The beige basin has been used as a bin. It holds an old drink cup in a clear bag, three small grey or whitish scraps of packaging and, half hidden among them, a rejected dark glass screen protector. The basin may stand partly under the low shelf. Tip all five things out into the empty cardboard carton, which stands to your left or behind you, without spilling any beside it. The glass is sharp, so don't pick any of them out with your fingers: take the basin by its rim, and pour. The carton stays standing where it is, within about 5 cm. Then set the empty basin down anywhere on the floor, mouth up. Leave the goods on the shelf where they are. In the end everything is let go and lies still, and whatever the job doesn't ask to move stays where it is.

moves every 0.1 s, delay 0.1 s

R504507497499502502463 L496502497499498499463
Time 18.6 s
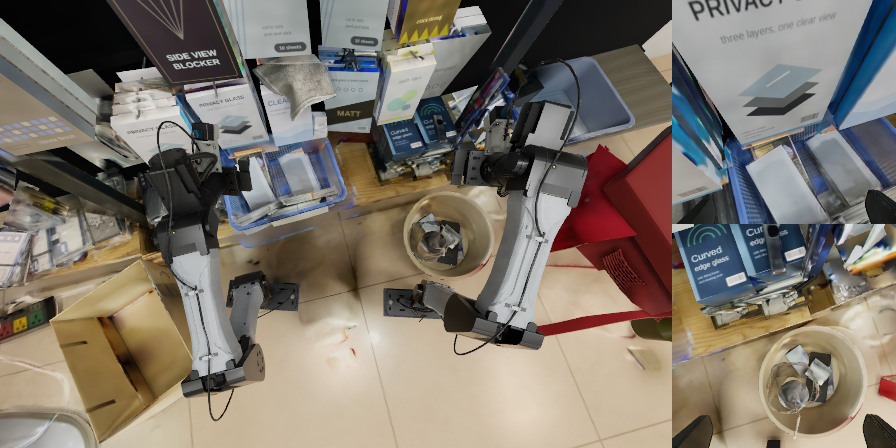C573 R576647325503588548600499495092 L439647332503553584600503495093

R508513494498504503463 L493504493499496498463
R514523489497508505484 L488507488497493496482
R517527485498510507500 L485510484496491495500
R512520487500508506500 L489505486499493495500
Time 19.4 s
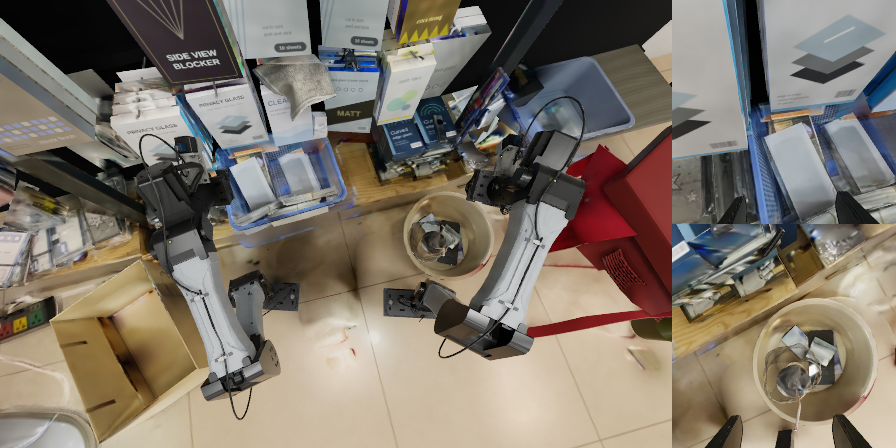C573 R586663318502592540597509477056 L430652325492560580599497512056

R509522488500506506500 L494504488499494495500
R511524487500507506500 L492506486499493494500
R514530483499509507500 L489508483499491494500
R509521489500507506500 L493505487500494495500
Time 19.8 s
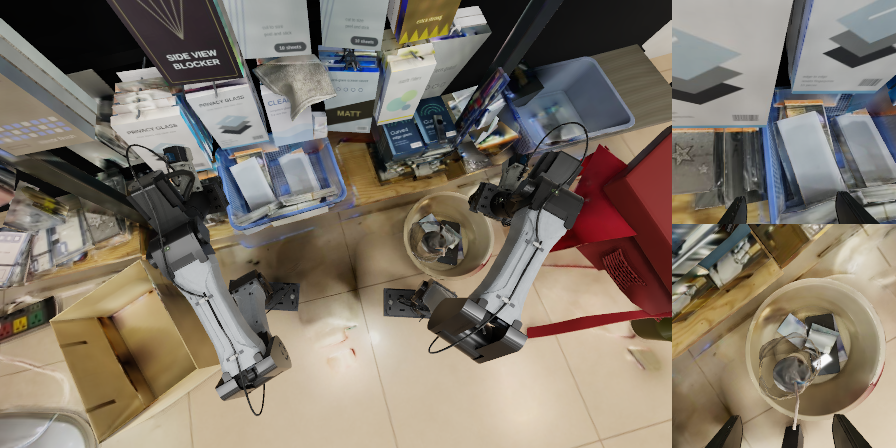C573 R590672313499593537593514466056 L425655320487563577597493522056

R509522488500507506500 L495505488499494495500
R511524488500507506500 L494506486499493494500
R513531484499509508500 L491507483499491494500
R509523489500506506500 L495505488500494495500
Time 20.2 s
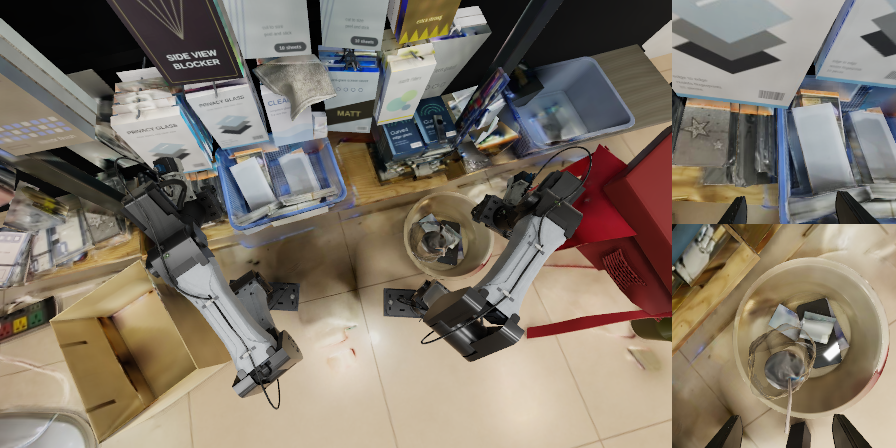C573 R595682308497594534587519455056 L421657314482566573594490532056

R508525488499506507500 L496505489500495495500
R510529487499507507500 L495506487499494494500
R513535483498509508500 L493508483499492494500
R508527488499506507500 L496505489500495496500
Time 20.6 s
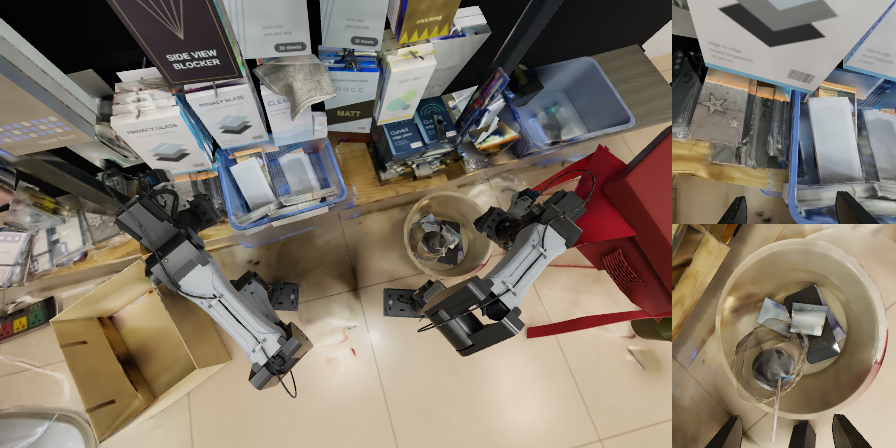C573 R600691302495594533581523446056 L418660309478569569589485543056

R507526488499506507500 L497505489500495497500
R509528487499507507500 L496506487499494496500
R511535482498509508500 L494508483498492495500
R507527486499507507500 L496505488499495497500
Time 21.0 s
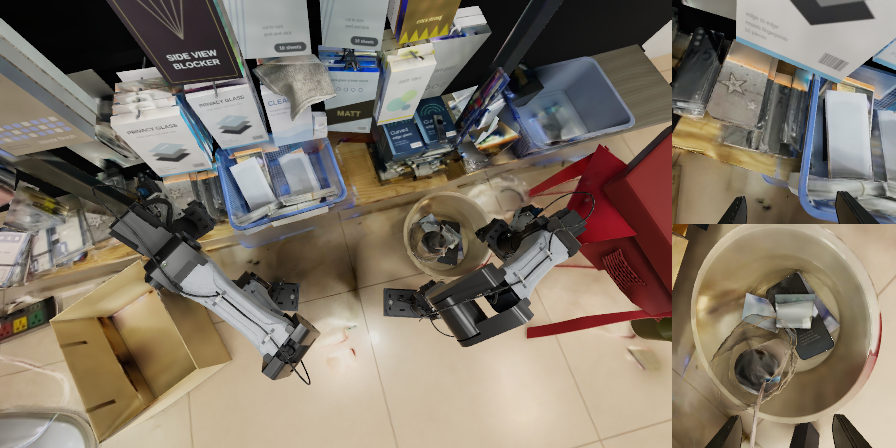C573 R604700297492595531573527437056 L415663304474572565583483553056

R506526486499507507500 L497505489500496497500
R508528485499508507500 L497506487499495496500
R509535481498510508500 L495508484499493496500
R504527485499507507500 L497505490500495497500
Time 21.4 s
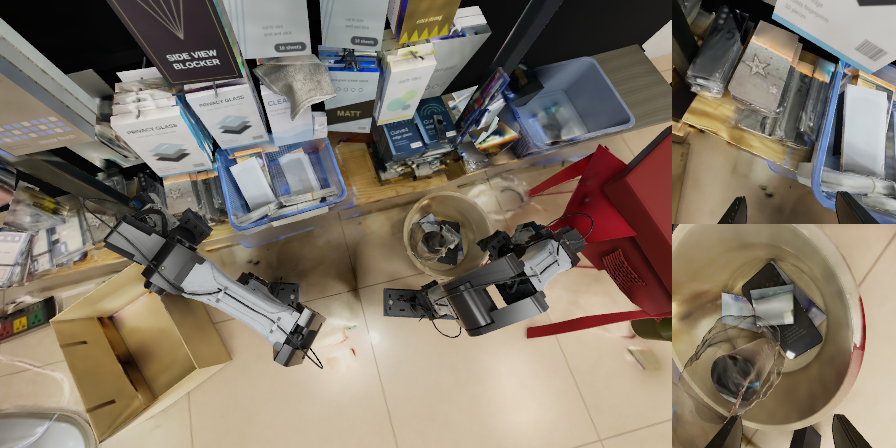C573 R608710291489595529564529429056 L412665298471575560577481561056

R503524486499506506500 L498506490500496497500
R505522488500506505500 L499505490500496497500
R504523487500506505500 L499505490500496497500
R501519490500504505500 L499503494500498498500
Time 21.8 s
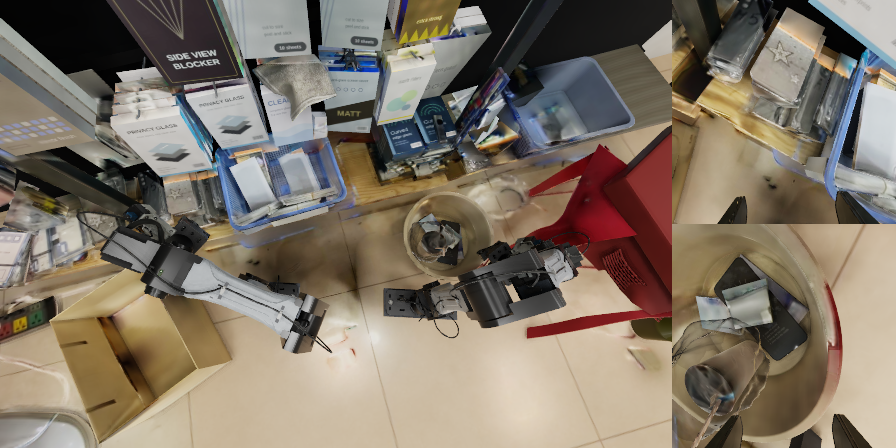C573 R610718286486595528555531423056 L410668294469577555570479568056

R501515492500503504500 L500503496500499498500
R501513494500503503500 L501503497500499498500
R500512494500503503500 L500503497
R499510495500502503500 L500502497501499498500
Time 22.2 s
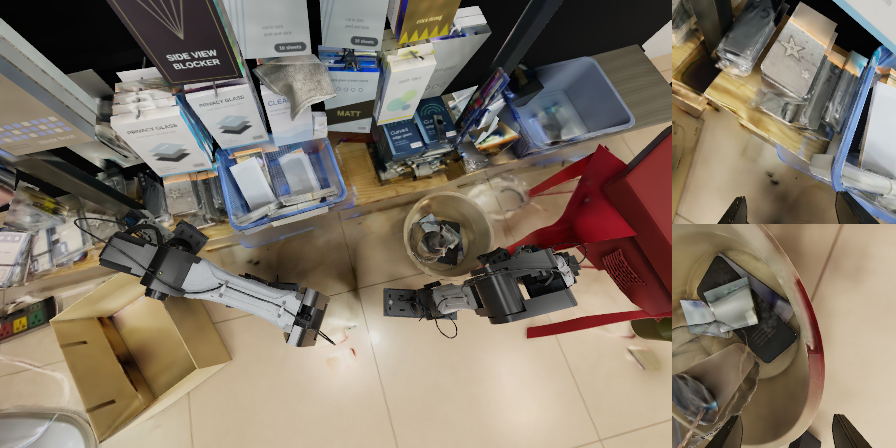C573 R611723283484595528551532420056 L410669292468578553567479571056

R500510495500502503500 L500502497
R499507496 L501502499501500498500
R499508496500502502500 L502502500
R500508496 L502502500501500498500
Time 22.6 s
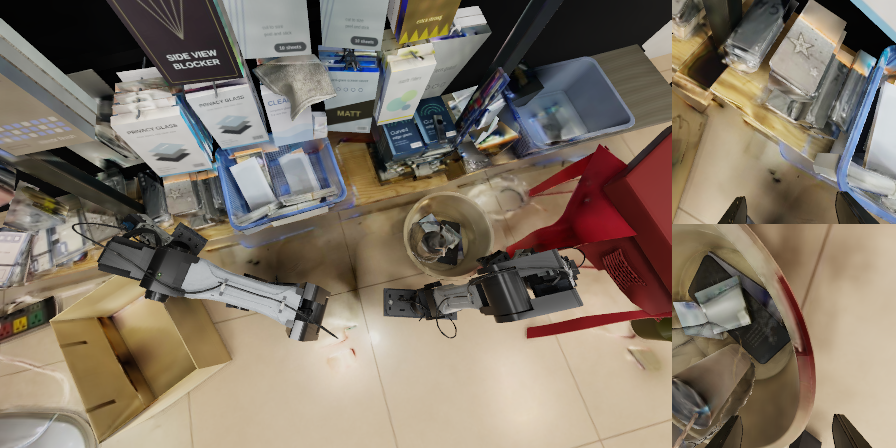C573 R612725282483594528548533419056 L409670290467579552565479573056

R499508496 L501501499
R498506497 L501500500
R498504498 L501500501
R498503498 L502499503
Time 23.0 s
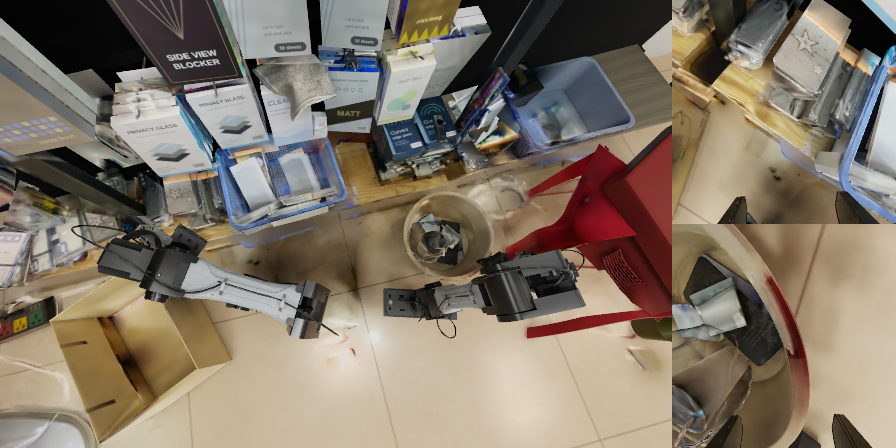C573 R612726281483594528547533418056 L409670289467580551564479574056

R498503498 L502499503
R498503499 L502499503
R498503499 L502499503
R498503499 L502499503
R498503499 L502499503
R498503499 L502500502
R498503499 L501500502
R498502500
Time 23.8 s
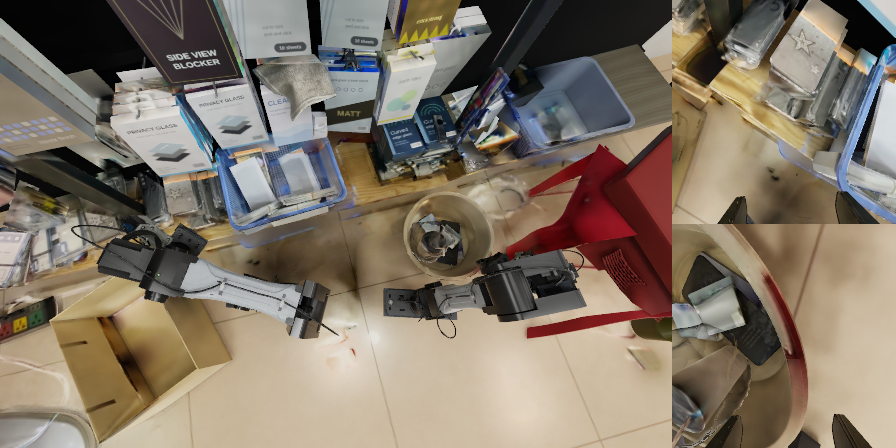C573 R612727281482594528547533418056 L409670290468579552564478573056

hold
hold
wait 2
R501511505501495501500
R502522509501490501500
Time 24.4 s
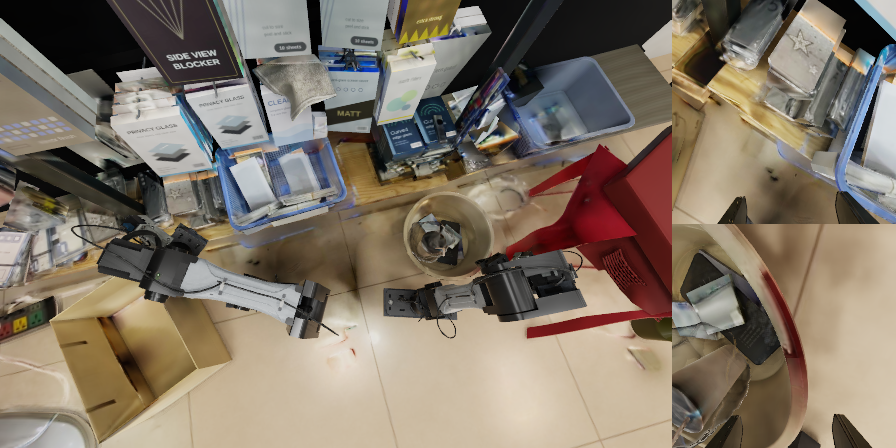C573 R612728281482594528547533418056 L409670290469579552565478573056

R497533512500490501500
R494535515500492500500
R491528511500496501500
R489524508
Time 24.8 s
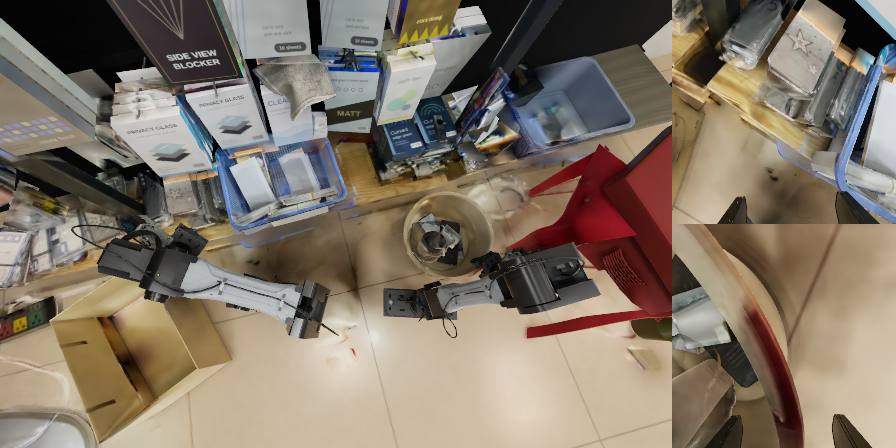C573 R612739284481594527554533423056 L409670290469579552565477573056

R492521508
R493514507500500502495
R493506504500501503495
R497500503500501501494
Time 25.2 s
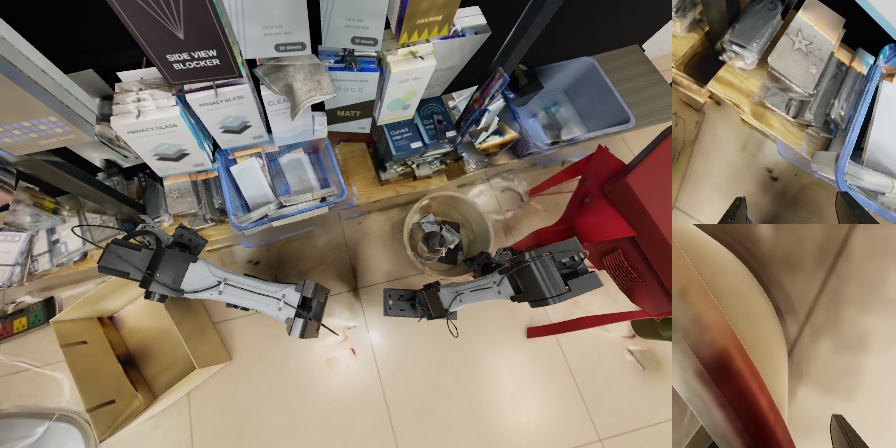C573 R610745285479594526555533424052 L409670290469579552565477573056

R499499504500501501494
R499499504500501501494
R499499504500501501494
R499499504500501500494
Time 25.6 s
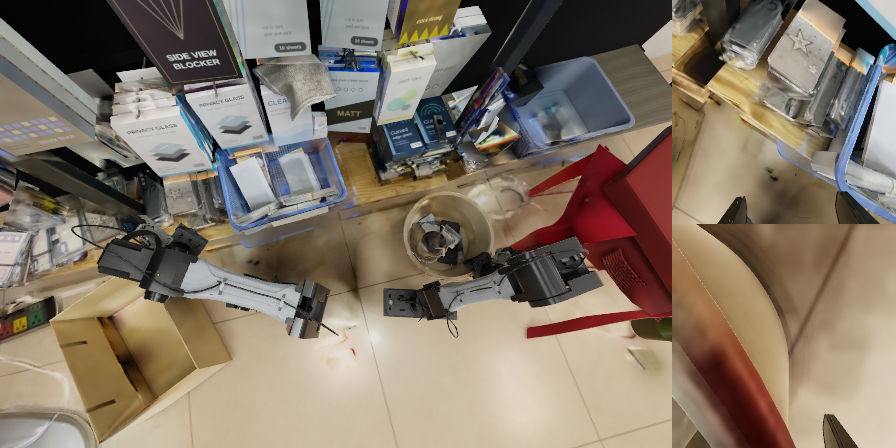C573 R610745285479594526555533423042 L409670290469579552565477573056

R500499504500501500494
R500499503500501500494
R500499502501501500494
R500499502501501500494
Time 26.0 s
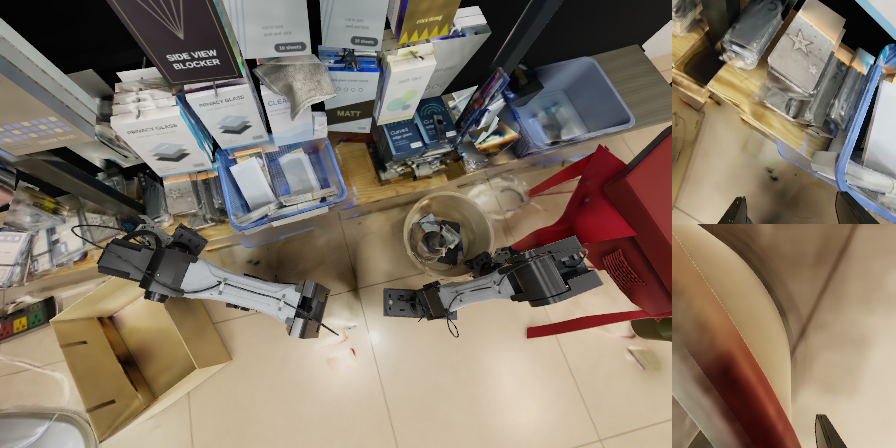C573 R610745286479594526555533423034 L409670290469579552565477573056

R500499502501500500494
R500499502500500500494
R500499502500500500494
R500499502500500500494
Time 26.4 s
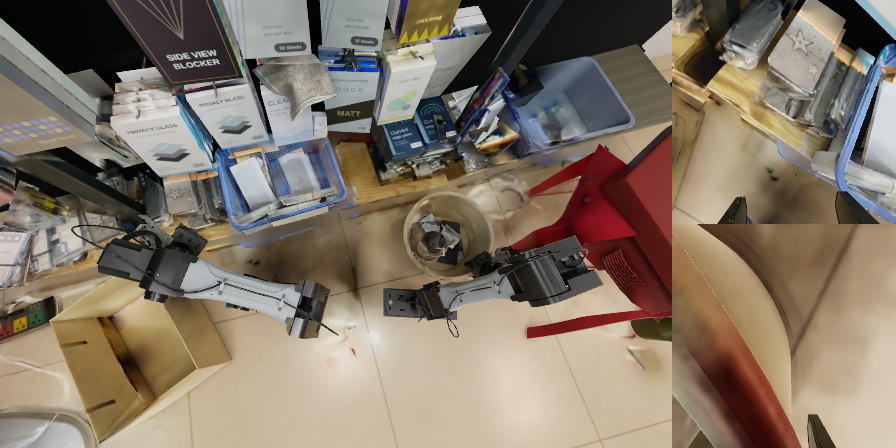C573 R610745286479594526555533423025 L409670290469579552565477573056

R500499502500500500494
R500499502500501500494
R501499501501501500494
R501499501501501500494
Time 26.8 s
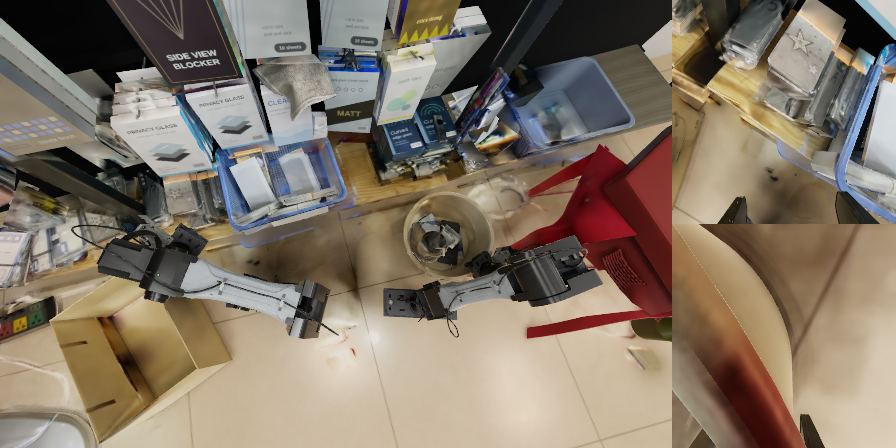C573 R610745286479594526555533423016 L409670290469579552565477573056

R501499501501500500495
R501499501500500500495
R501499501501500500495
R501499501501500500495
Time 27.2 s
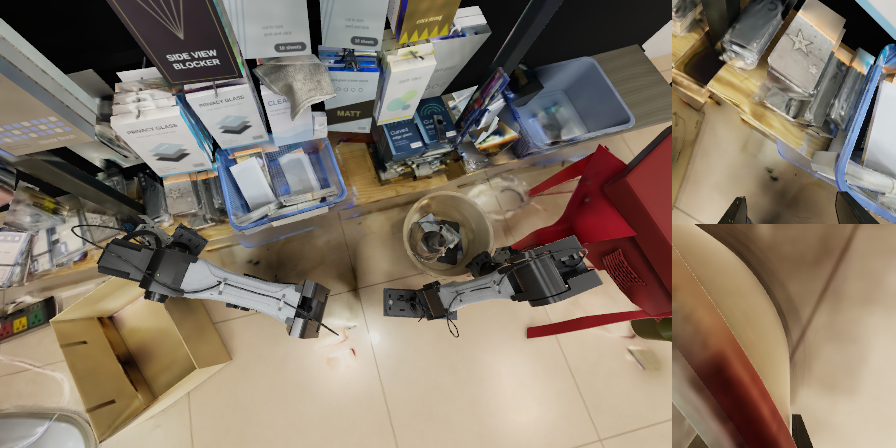C573 R610745286479594526554533423007 L409670290469579552565477573056

R501499501501500500495
hold
hold
hold
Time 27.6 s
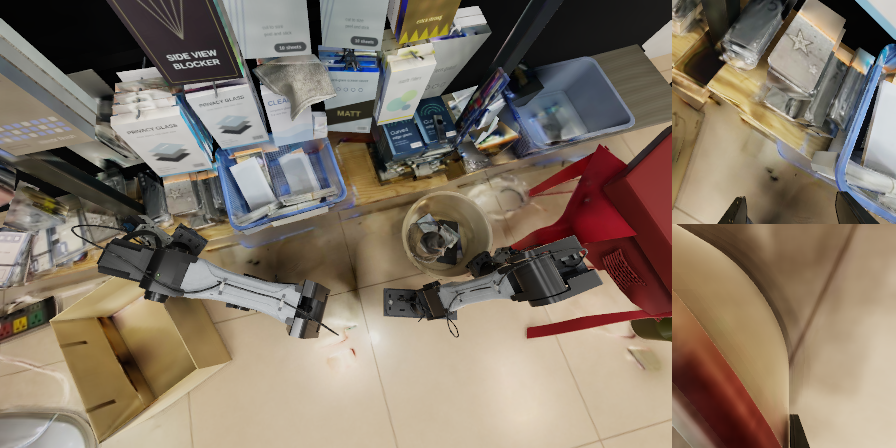C573 R610745286479594526553534422005 L409670290469579552565477573056

R495497502501495499507 L499502495499498499500
R489494504501491499500 L498504490498495498500
R474494506501483499500 L498508482497491496500
R462493507501477499500 L498512477496489494500
R456493508502473499500 L498515471495486493500
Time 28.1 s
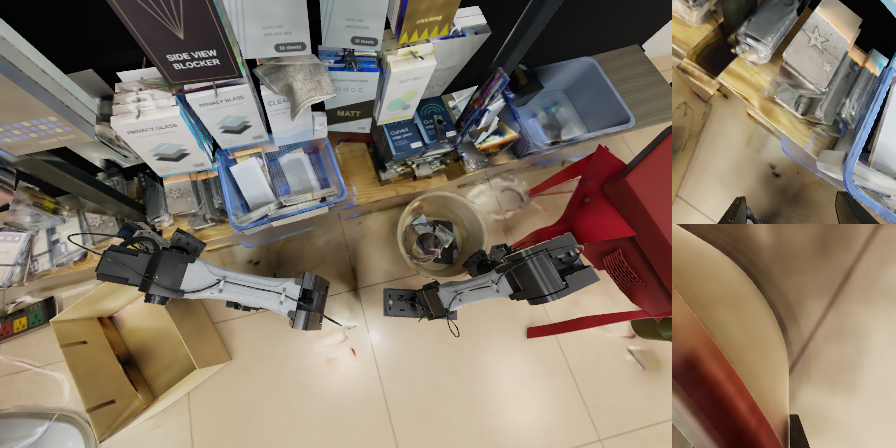C573 R605745287477594523560533427005 L408672286467581548558477578056

R457494509502473499500 L498516468494485493500
R457495509503473499500 L500516465494484493500
R458495509503474500500 L502517463493484493500
R458495509504474500500 L505517462492485492500
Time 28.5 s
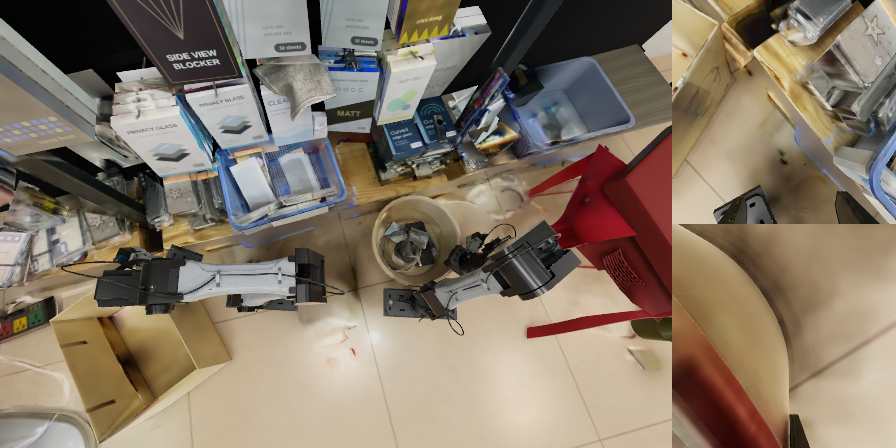C573 R590745289471595514579532447005 L407677275466586539538475589056

R458495509504474500500 L506517462492485492500
R456495509504475501500 L508516462492485492500
R456495509503476501500 L511516462492485491500
R470495507503484501500 L510511474493491493500
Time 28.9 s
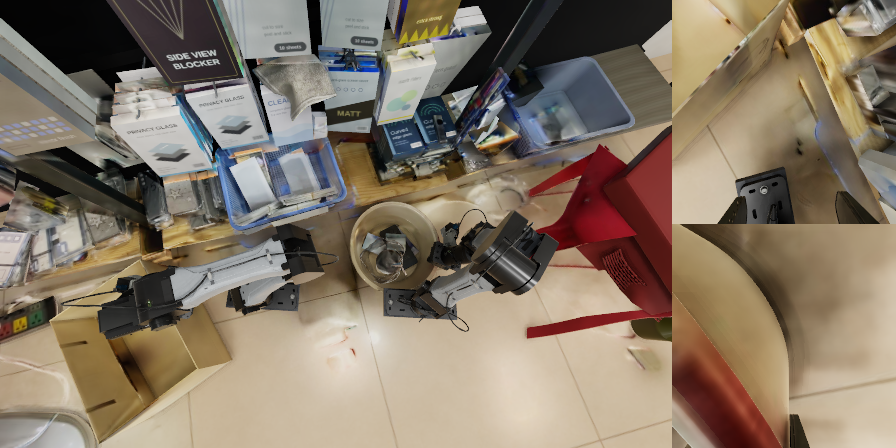C573 R576745292468595505591532474005 L408682263466590527516477596056

R469495505503486501500 L511511475493491493500
R465495506503484501500 L514512471494489492500
R470496505502487502500 L513510476495491493500
R468497501501487503500 L514510475494491492500
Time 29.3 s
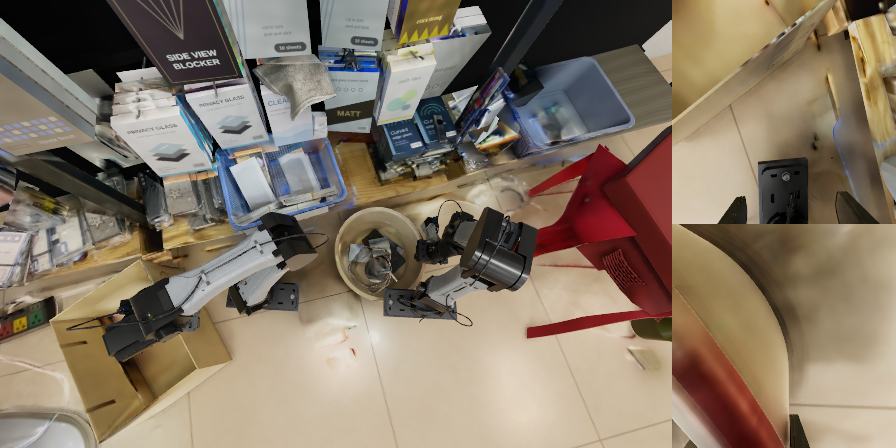C573 R566744294468595499595532495005 L411685254468593518501481598056

R464497501501485502500 L517511472494489491500
R469497500501488503500 L515509478495491492500
R467496497501487503500 L517510477495490491500
R463496497501485502500 L519510473494488491500
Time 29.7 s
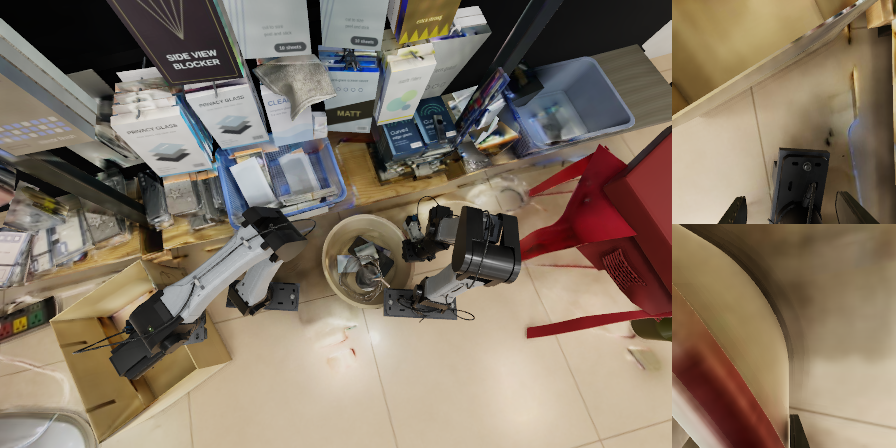C573 R556745294469595493594532512005 L414688247473596512487484598056

R469496497501488503500 L516509477495490492500
R468496494500488503500 L518510475494490492500
R464496492501485502500 L521511472494488491500
R469496494501488503500 L518509478495490492500
